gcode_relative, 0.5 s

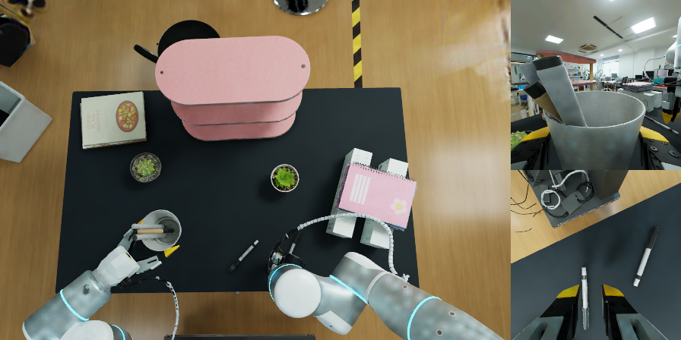R 566 -158 55, 0 3 -100, 42 91 3, 31. L 653 200 168, 68 -71 -19, -72 -70 0, 109. Camera 645 -67 1207, 18 0 -98, 2 -100 0

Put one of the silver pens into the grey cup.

T1 G91 G1 X-1.0 Y-5.7 Z0.0 A-1.0 B-0.4 C0.6 S32.1
T2 G91 G1 X0.0 Y0.0 Z0.0 A0.0 B0.0 C0.0 S69.1
